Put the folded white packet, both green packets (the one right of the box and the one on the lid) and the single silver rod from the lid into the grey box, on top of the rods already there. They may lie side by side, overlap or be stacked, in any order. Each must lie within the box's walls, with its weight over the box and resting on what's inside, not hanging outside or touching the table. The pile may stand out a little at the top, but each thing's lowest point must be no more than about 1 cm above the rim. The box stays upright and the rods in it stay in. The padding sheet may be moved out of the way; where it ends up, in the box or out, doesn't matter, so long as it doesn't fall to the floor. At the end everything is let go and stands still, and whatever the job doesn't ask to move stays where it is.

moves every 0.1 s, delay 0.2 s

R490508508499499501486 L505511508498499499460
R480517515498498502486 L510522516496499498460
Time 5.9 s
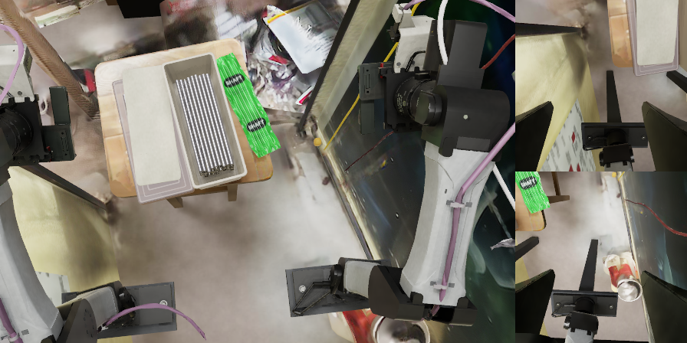C578 R564681314494589546599500513087 L429680300495588547600501510087

R473524521497497503492 L513531521494498498460
R479518515497499503500 L509524516495497498476
R479518515497499503500 L509524516495496498484
R475518517498499504500 L510525519496496499500
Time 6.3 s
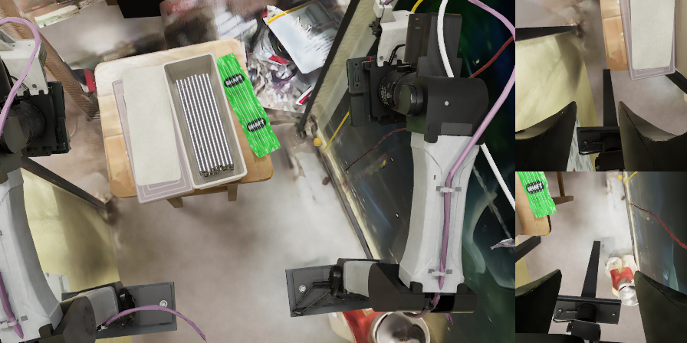C578 R560685318491589545599502516073 L431685304497590544600499509041

R470523521498498504500 L514532523494497498500
R478518514497499503500 L510525516494497499500
R478518514497499503500 L509525516494496499500
R475518517498499504500 L510525519496496499500
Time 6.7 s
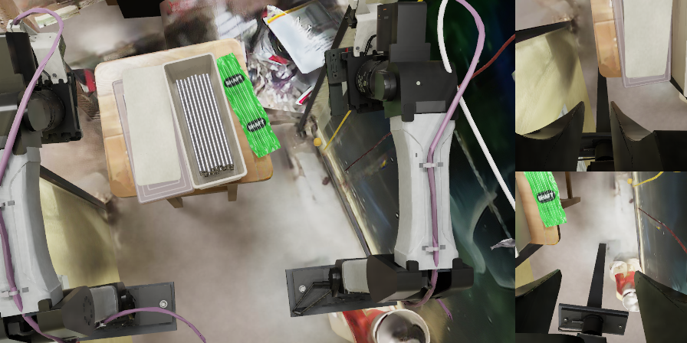C578 R553692324488590542598505519073 L435694310498592540599498510025

R469523521497498504500 L513532523495496498500
R476519514496498504500 L510526516494497498500
R475519514497498504500 L510526516494497499500
R472518517498498505500 L512526519495497499500
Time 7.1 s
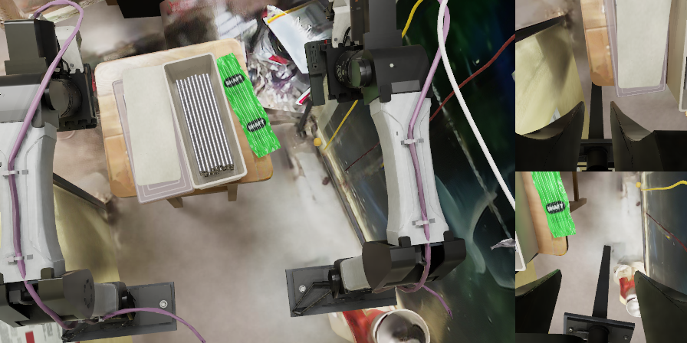C578 R545699331485591539597507522073 L439704316499594533599496513025

R466523520497497506500 L515531523495497498500
R474518514496498505500 L511524517496497499500
R474516515497498505500 L510524517496497499500
R471514519499497505500 L511526519496497499500
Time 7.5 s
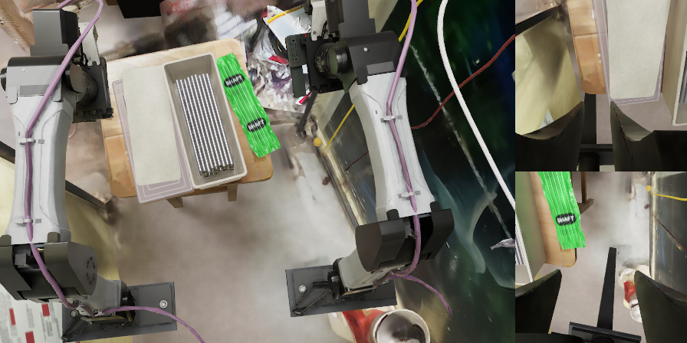C578 R538707336481592535596510524073 L442713322501596527599495514025

R465516524500496506500 L513533523495497498500
R472509519500497506500 L510523518497497499500
R473511516500498505500 L507522513497498498500
R472513517500498506500 L505524511497498498500
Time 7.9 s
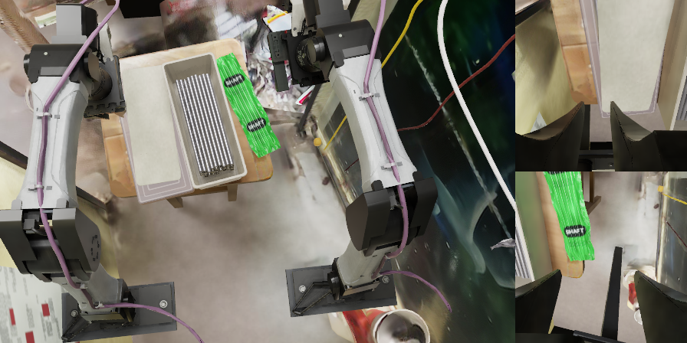C578 R531714340478593531595513527073 L445722326502598521599495516025

R467520519499497506500 L505535510494499497500
R474515513499498505500 L504530506494499498500
R476518509497499503500 L504518503496499498500
R477520507497500502500 L504506502
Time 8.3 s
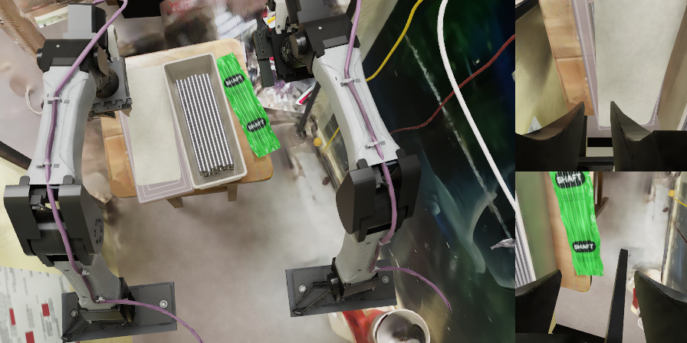C578 R525722345475593528594517528073 L446730329502599516598495518025

R476527507495500501500 L504502502
R480522505496500501500 L504503502
R483518504497501501500 L504502502
R485512506499501502500 L503503501
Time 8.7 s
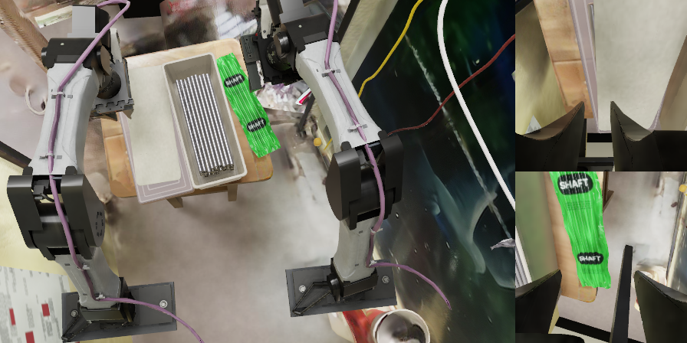C578 R520731345475594521594518529073 L446734329502599512598495519025

R486513504499501501500 L502502501
R487514503498500501500 L502503501
R488512502 L501502500
R489510502498500501500
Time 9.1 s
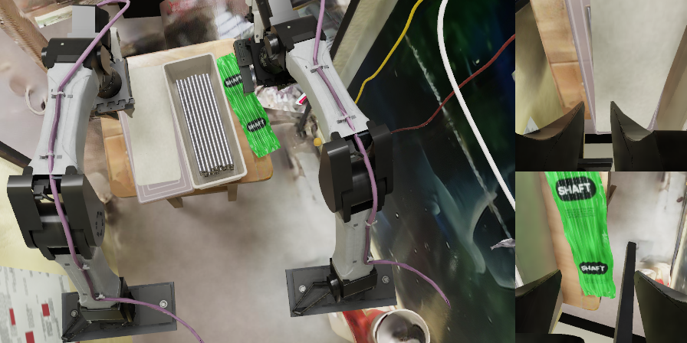C578 R516739345476596517594519527073 L447735329503599513598494520025

R490508501
R490508501
R490507501499500501500
R490508501
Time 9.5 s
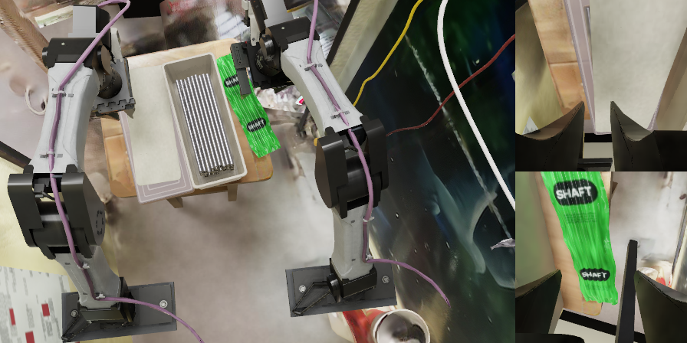C578 R515742345476596515594519527073 L447735329504599512598494520025

R491508501
R492505501
R494503500
R494503500
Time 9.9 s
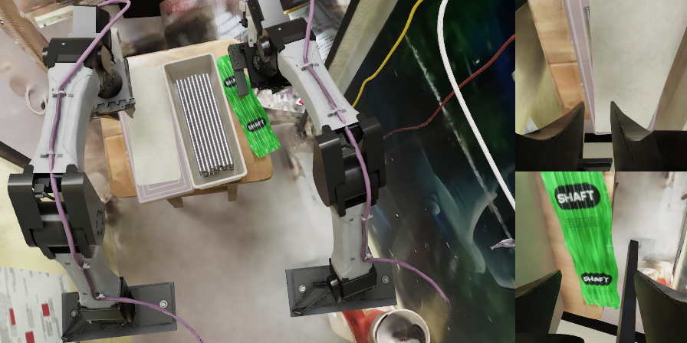C578 R514744346476596515594519527073 L447735329504599512598494520025

R494503500
R495503500
R496502500
R497500501
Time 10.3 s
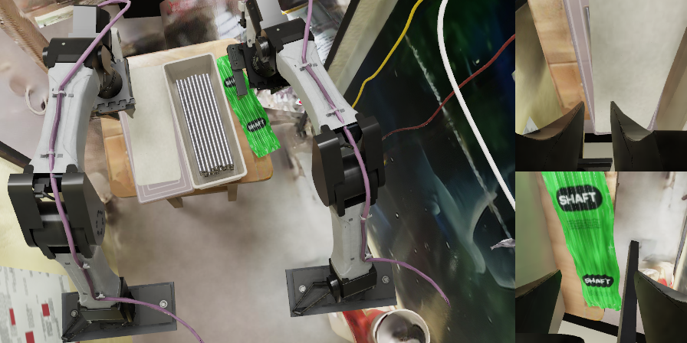C578 R513745345476596514594519527073 L447735329504599512598494520025

R498498501
R499498501
R499498501
R499498501
R500498501
R500498501
R500498501
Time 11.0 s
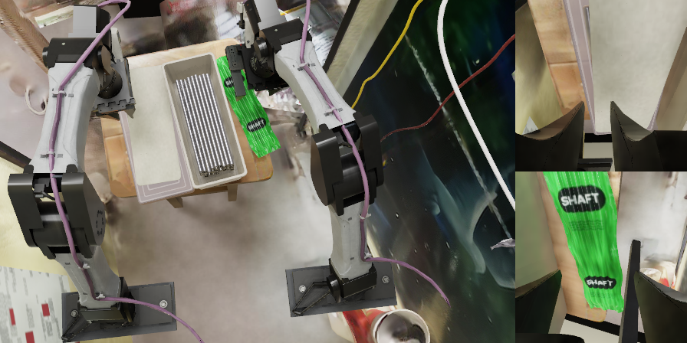C578 R513745345476596514594520526073 L447735329504599512598494520025

R500498501
R500498501
R500498501
R500498501
R500498501
R500498501
R500498501
R500498501
R500498501
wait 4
R497509498 L501511501
R494519496 L501522501
R494527491 L502529498
R496533483495501498500 L502528497
R499530484494501498500 L501524497
R501527488495501498500 L501516498
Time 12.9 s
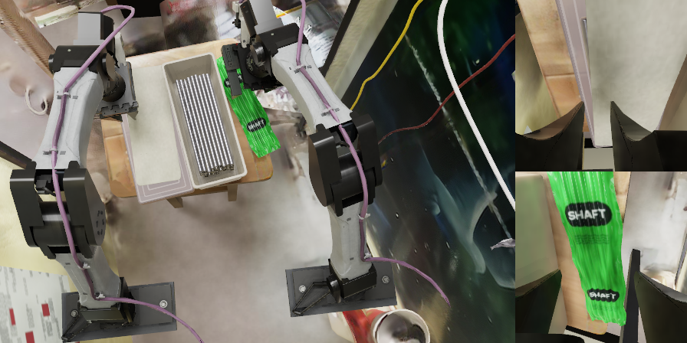C578 R510748347474595518594521528073 L447741330504599514598494519025

R503528489495501497500 L500510498
R504528488494501497500 L500507499
R504524487494501497500 L500506500
R504520488495501497500 L500506499
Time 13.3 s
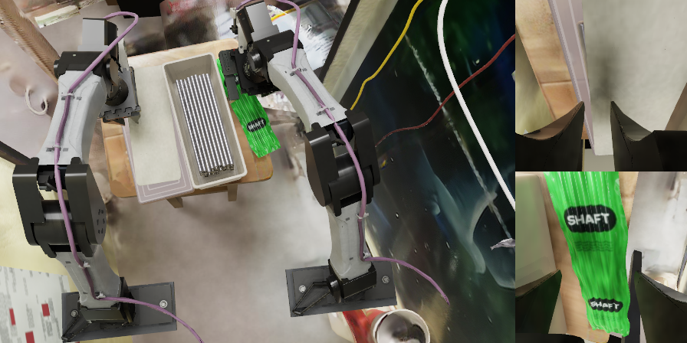C578 R509751346473595518594521528073 L447745330504599514598494519025

R506517492496497496500 L500506499
R508515494497493494500 L500505499
R508514496498492494500 L500503500
R508510500499489493500
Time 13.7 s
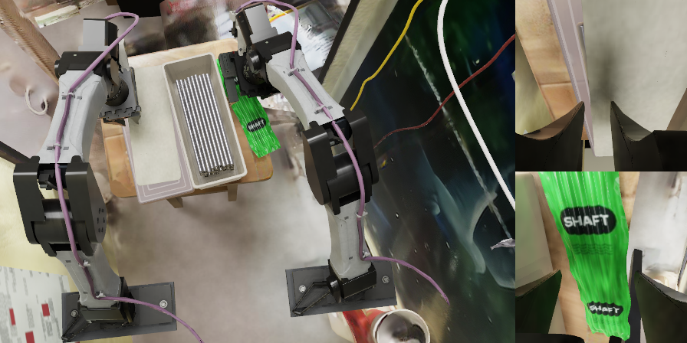C578 R509754345474595516594521529073 L447746329504599513598494519025

R508506504501487493500
R508506504501488494500
R507508501500491495500
R506509498499494496500
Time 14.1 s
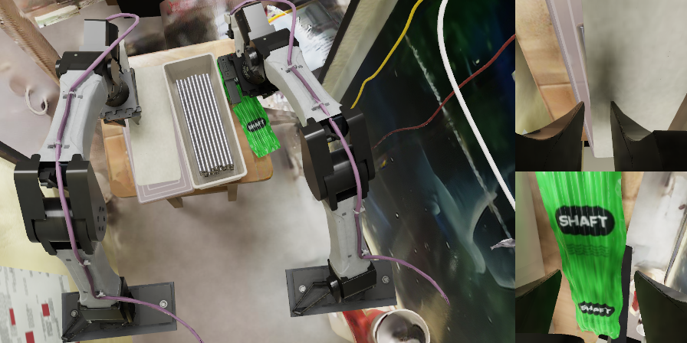C578 R510755346476596513592518536073 L447746329504599512598494519025

R505509498499497496500
R505508497499498496500
R505508497498499497500
R504507497498499497500
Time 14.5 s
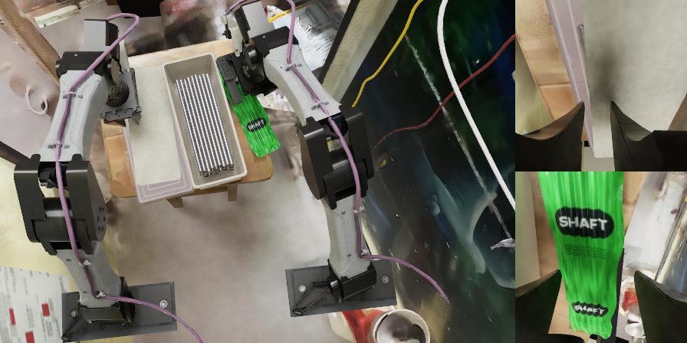C578 R511755347477596513589516542073 L448746329504599512598494519025

R503506498
R502506498
R503506498
R503506498
